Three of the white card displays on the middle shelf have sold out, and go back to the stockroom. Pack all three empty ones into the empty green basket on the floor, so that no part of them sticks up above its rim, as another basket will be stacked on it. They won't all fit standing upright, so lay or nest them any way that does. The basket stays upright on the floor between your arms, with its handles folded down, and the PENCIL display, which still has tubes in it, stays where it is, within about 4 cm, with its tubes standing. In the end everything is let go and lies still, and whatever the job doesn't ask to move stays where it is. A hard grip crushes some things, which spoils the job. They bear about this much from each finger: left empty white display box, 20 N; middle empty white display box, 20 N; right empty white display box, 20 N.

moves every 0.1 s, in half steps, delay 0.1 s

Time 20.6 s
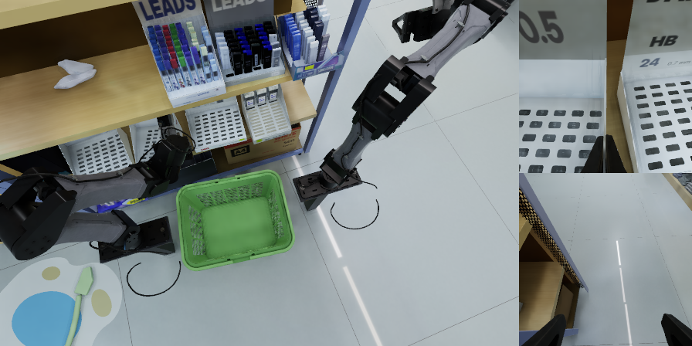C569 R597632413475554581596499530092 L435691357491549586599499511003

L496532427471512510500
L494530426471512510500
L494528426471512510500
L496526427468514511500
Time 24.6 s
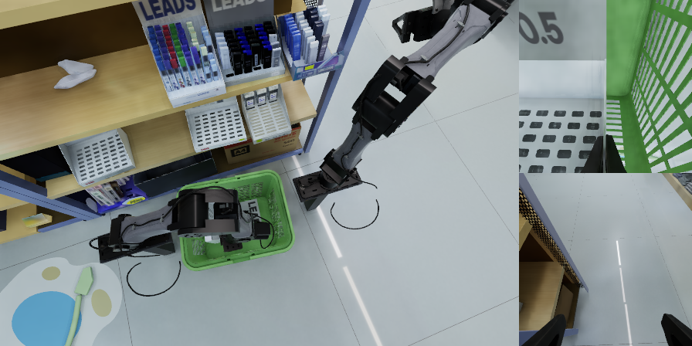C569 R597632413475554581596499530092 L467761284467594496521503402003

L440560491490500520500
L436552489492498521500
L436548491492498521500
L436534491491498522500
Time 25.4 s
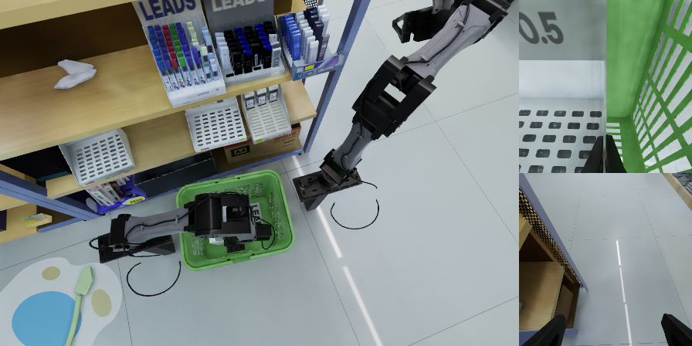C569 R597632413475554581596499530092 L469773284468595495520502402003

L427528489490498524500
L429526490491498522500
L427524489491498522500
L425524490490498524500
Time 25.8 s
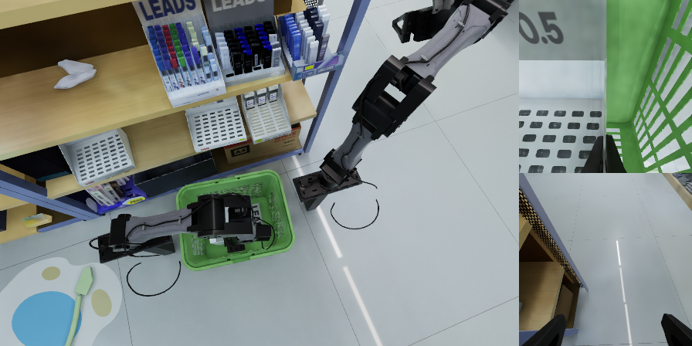C569 R597632413475554581596499530092 L469775284468594495520502402003

L425522490490498524500
L425518490490498524500
L425512490490498524500
L427512491491498522500
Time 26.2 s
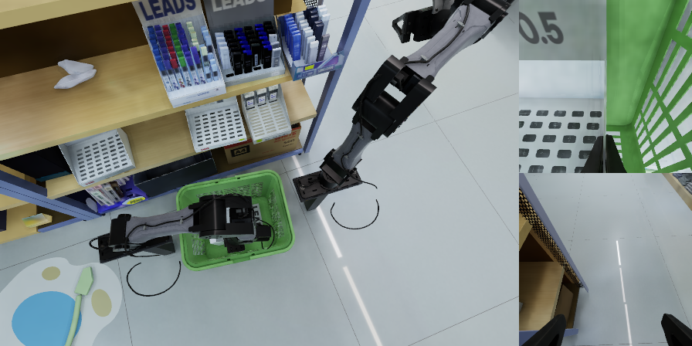C569 R597632413475554581596499530092 L469777284467594495520502402003

L427512491493498523500
L433508492494498522500
L446500491496500518500
L457496492495500515500
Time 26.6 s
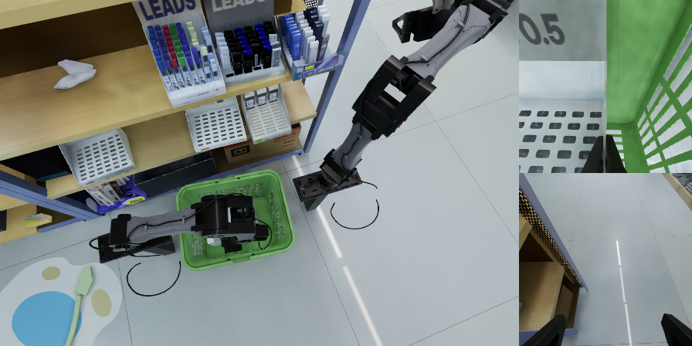C569 R597632413475554581596499530092 L465779284464593493521501402003

L461496494496500513500
L467496495498500513500
L475494497500500509500
L487494498
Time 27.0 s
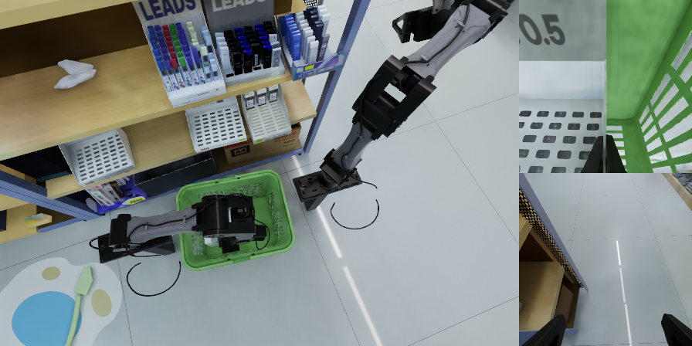C569 R597632413475554581596499530092 L462779283460591492520500402003

L496496500
hold
hold
hold
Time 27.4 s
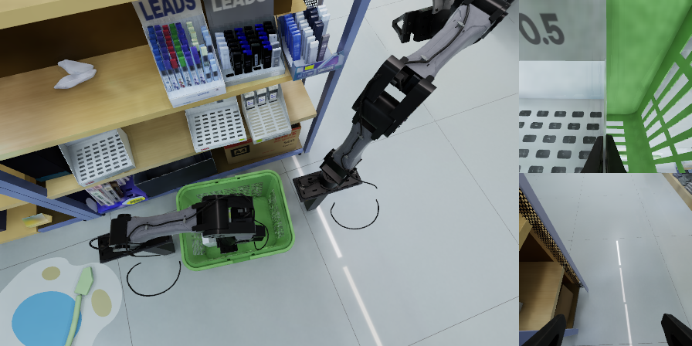C569 R598632413475554581596499530092 L460778283458590492521500402003

hold
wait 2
R494510490499498497490 L502498501500500500518
R486520478498496495490 L502498501500500500518
R475536461498496495485 L500498500500500500510
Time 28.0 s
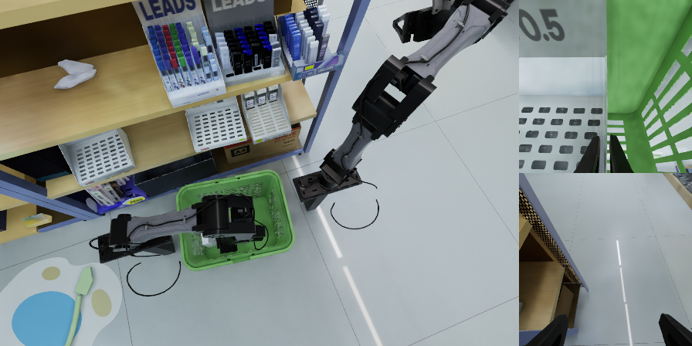C569 R597634413475555580595500530085 L459778283457590491521500402015

R466536446498496490490 L500498500
R464532438502496487484 L500472500499500502500
R466530439503496486489 L502446501
R467536444500496487484 L513418504503498499500
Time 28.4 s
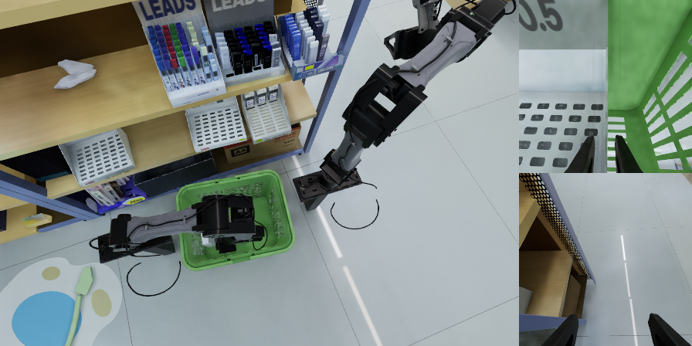C569 R591642405473557577595502532065 L457777283455589491521501402020

R468538447500496487490 L535400510504498491500
R479526461501498489495 L544420510505498489500
R478530458499498488489 L535426524512490486500
R475536455499498488489 L522428537516482486500
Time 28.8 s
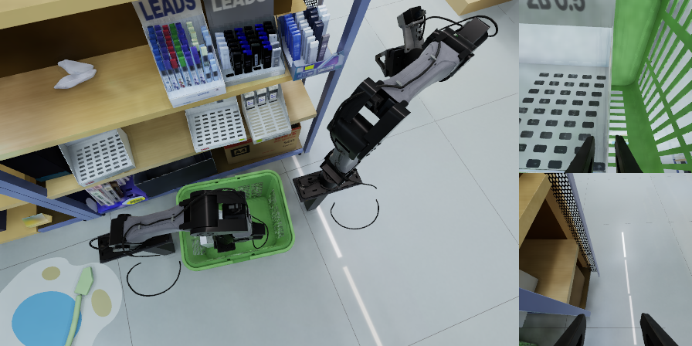C569 R585648397473559576594500533051 L459765283456589491521501402020

R466548446496498489484 L506422552521472484500
R464550442497498488490 L505422563527468482500
R461548443497498488495 L503430566529466481500
R460552445496496489500 L496434567532466480500
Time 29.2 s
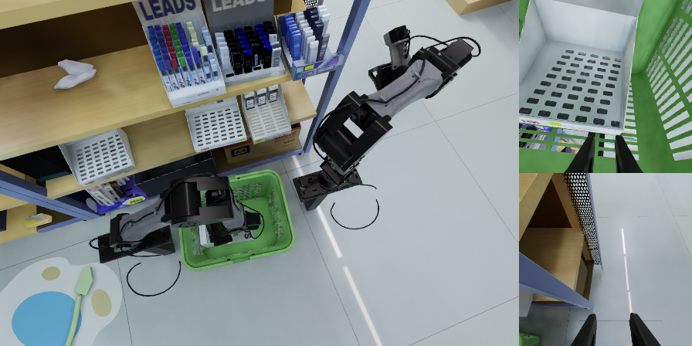C569 R579656389474561575594499534033 L456753289460591493534507406020

R459554447495496491500 L489438568532466480500
R458556446493496492500 L488440570533466478500
R453558446490498493500 L492444572536466477500
R451558445489498495500 L491444573536464476500
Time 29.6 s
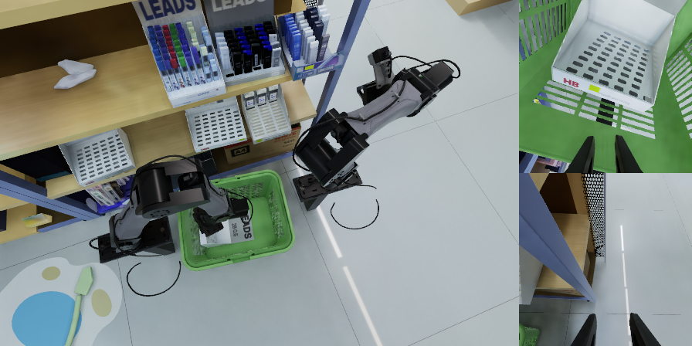C569 R573664381476563574594495535033 L448743296463593496550516415020

R448562448488498497500 L489446573539464475500
R448564448486498497500 L486446573540464473500
R445564453483498498500 L485446575542464474500
R443562457480498499500 L485446577542464474500
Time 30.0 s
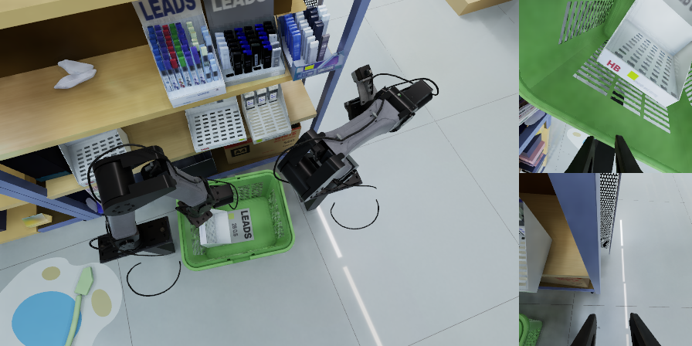C569 R566673374479567571593492535033 L440734303468595502566524428020

R436558467479494501500 L484446579544464475500
R435556473478496505500 L478446576545464475500
R439548479479496507500 L471444573546464478500
R449540486481500506500 L466442570545464480500
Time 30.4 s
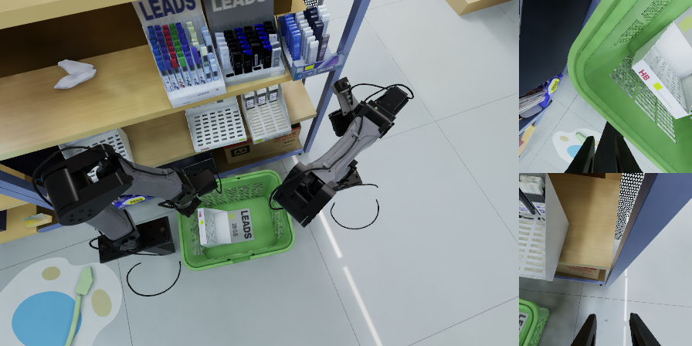C569 R555681370474572565590492544033 L433726311476596512580527446020

R458528495487502505500 L461440570547464481506
R462522501490502502500 L456440567546462483506
R465520503492504503500 L451440563546462483505
R466518506495506502500 L452438561548462484500
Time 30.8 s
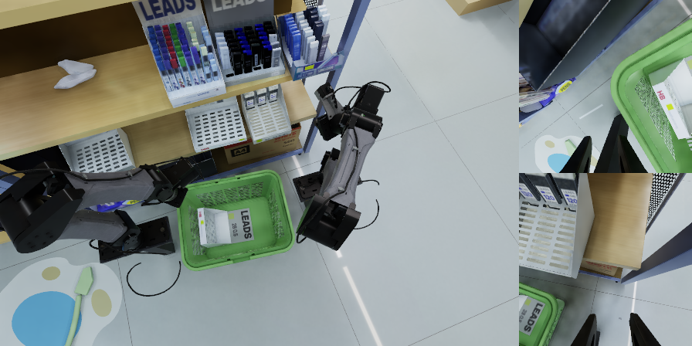C569 R544686367467576556585498552033 L425718318480595525591527468026

R467514508497508501500 L452438561548462484500
R465510512499508502500 L452438561550462484500
R464506514501510503500 L450436560550462484500
R465504516503512504500 L450436560552464485500
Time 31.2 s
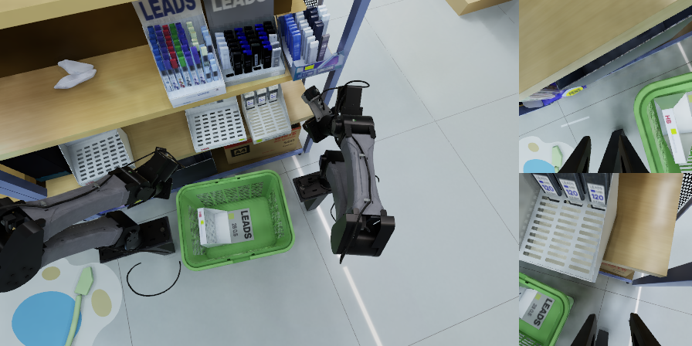C569 R536689366463578551582501558033 L416710324481591538597523492027

R463502517505512504500 L450434560554464484505
R460500518506514505500 L450432560556464485505
R455498518508514506500 L455432560555468487500
R452498516508514506500 L458430564557470488500
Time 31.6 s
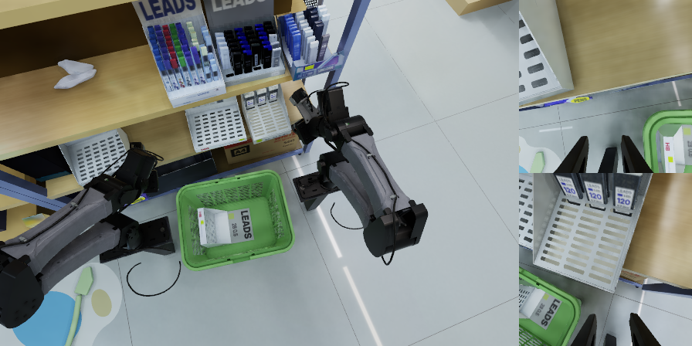C569 R527690365459577548579504561033 L407704327479584550598516515031

R449496517510516507500 L459434565558474491500
R446492520512518508500 L462432568562476492500
R439488519513520511500 L467430571565482494500
R433484518515522514500 L471426573566486497500
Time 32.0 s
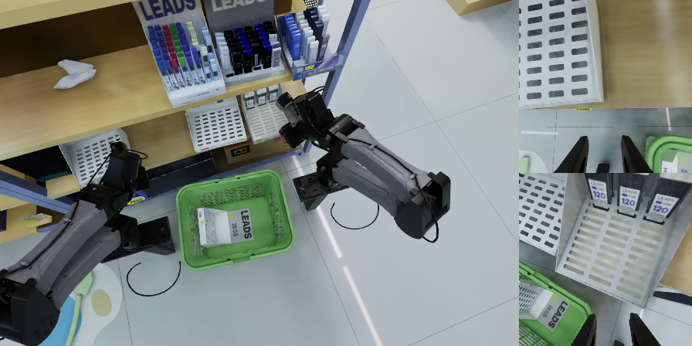C569 R517691362456577546576505565033 L399702329474577558594509532031

R427482513517522515500 L476426575563490499500
R421480510519522516500 L481426575557494501500
R448478519517522515500 L491428569550498502500
R443470521518524518500 L492434565543500503500
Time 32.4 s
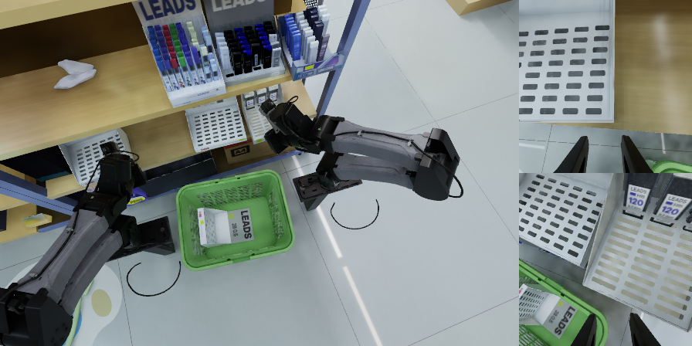C569 R505694359456577546575503566033 L395700333470568566592503538031

R433462518521522521500 L497438565538502503500
R411460503521518521500 L495448560532500502500
R404458504523518522500 L498454555530502502500
R403452508523522525500 L501450552531502500500
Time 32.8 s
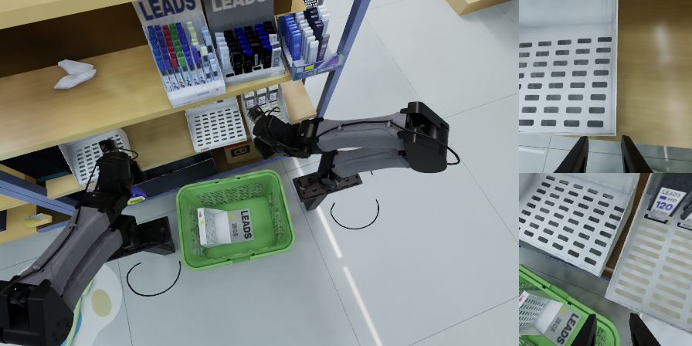C569 R497696356458575550576500565033 L394700335468567567592505539031

R402448510524522528500 L502446550534502499500
R400450509525522526500 L505444549534502499500
R403454508525522526500 L504444546532502498500
R405458507526524524500 L502446546531502500500
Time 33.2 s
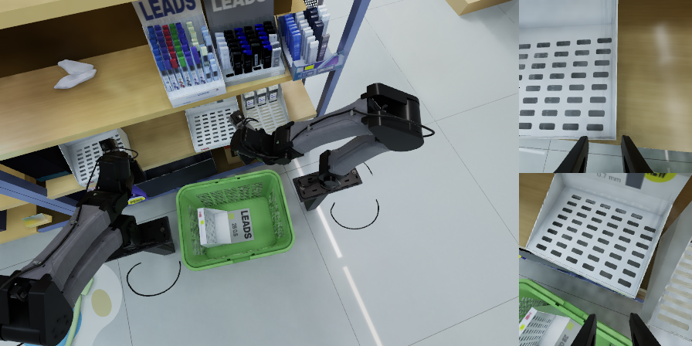C569 R483695354457570557578498562033 L393700336468566568592505539031

R408460506526524524500 L503446544530502499500
R407462508526524524500 L504448542530502499500
R409464509526524524500 L504454538528502498500
R411466510524522523500 L504458533523500498500
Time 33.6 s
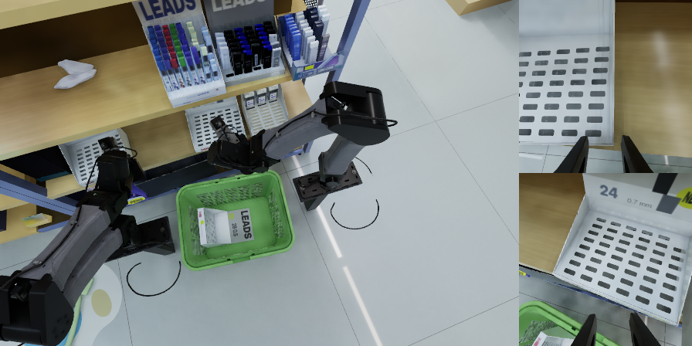C569 R468694352457563565581496558033 L393698338468563571592503538031

R415468510525522521500 L502466528519500498500
R422470513523522520500 L502474519514500498500
R430474515523520518500 L502480514512500499500
R442476518519520516500 L500486509507500499500
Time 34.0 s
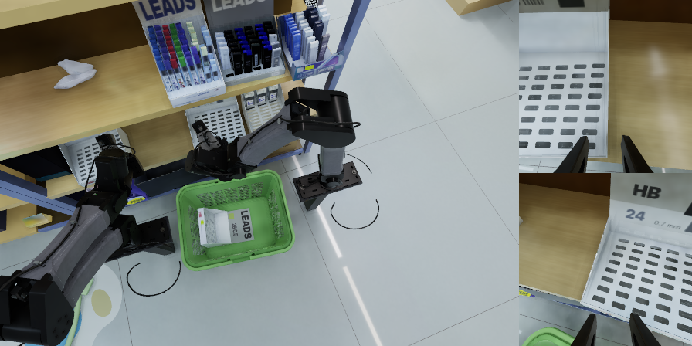C569 R455694352457555572585496553033 L394695341469558575592500538031

R447478521518520513500 L500494504
R457478524516520512500
R464482527514518512500
R481484524513516509500
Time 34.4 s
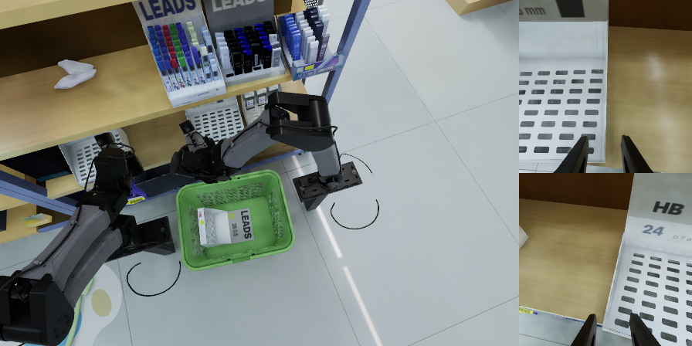C569 R446694353459550576587497549033 L394694341469557576592499538031

R487486527512516508500
R489486532512516508500
R489486532510516507500
R492486534510516507500
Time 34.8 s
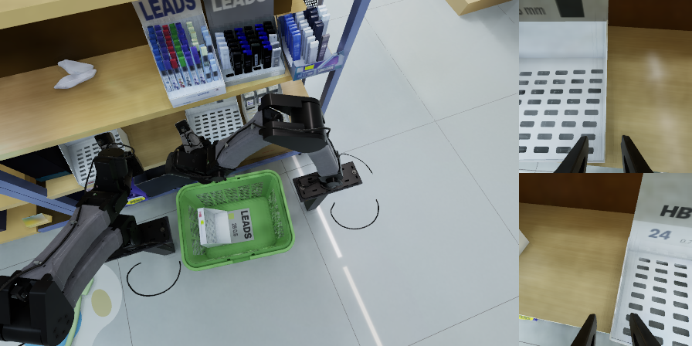C569 R443694354460549578588498547033 L394694341469557576592499538031

R494486535510516507500
R498488532510516507500
R500490536508516506500
R500488536508516506500
